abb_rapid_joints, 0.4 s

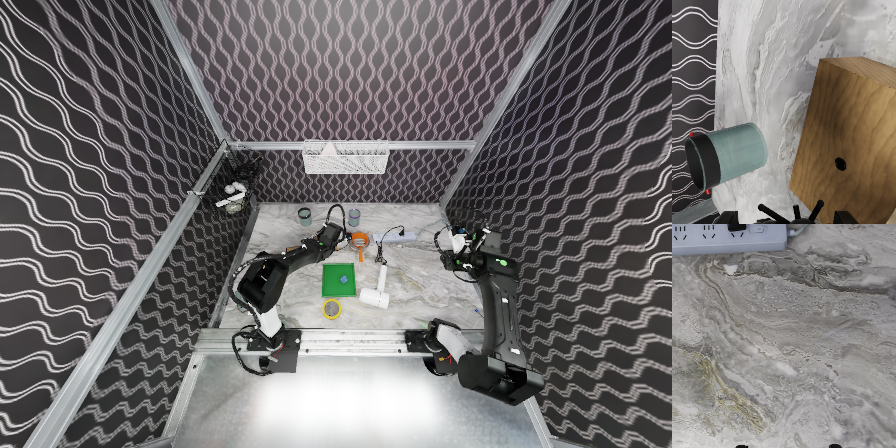R joints -18 57 64 -64 -11 -16, 240 -350 227, 57 0 -82, 0 -100 1, 36. L joints -34 100 63 -10 -29 54, 416 117 115, 77 7 -64, -62 -19 -77, 45. Camera -126 58 887, 63 1 -78, 1 -100 -1
T_ROB_R: MoveAbsJ [-17.9,56.8,63.6,-63.6,-10.5,-15.7], vmax, fine, tool0;
T_ROB_R: g_MoveTo 35.9;
T_ROB_L: MoveAbsJ [-33.8,100.4,62.9,-9.6,-29.2,54.4], vmax, fine, tool0;
T_ROB_L: g_MoveTo 44.9;

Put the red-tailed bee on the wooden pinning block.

T_ROB_L: MoveAbsJ [-34.3,106.5,73.4,-23.8,-33.9,70.3], vmax, fine, tool0;
T_ROB_L: g_MoveTo 44.6;
